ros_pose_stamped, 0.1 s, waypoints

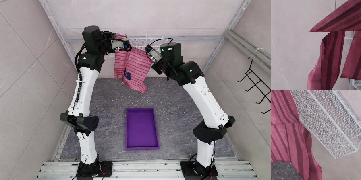R 460 -59 449, 93 11 -36, 34 -66 67, 11. L 554 178 536, 95 -30 1, 0 -2 -100, 11. Camera -51 68 801, 64 0 -77, -1 -100 0
right_pose: {position: {x: 0.4601, y: -0.0590, z: 0.4488}, orientation: {x: 0.738, y: 0.365, z: 0.535, w: 0.189}}
right_gripper: {position: 0.0114}
left_pose: {position: {x: 0.5536, y: 0.1777, z: 0.5358}, orientation: {x: -0.423, y: 0.564, z: -0.576, w: 0.414}}
left_gripper: {position: 0.0113}

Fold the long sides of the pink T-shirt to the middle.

right_pose: {position: {x: 0.5111, y: -0.0728, z: 0.4467}, orientation: {x: 0.658, y: 0.433, z: 0.525, w: 0.322}}
right_gripper: {position: 0.0000}
left_pose: {position: {x: 0.5695, y: 0.1790, z: 0.5069}, orientation: {x: -0.473, y: 0.561, z: -0.523, w: 0.434}}
left_gripper: {position: 0.0000}
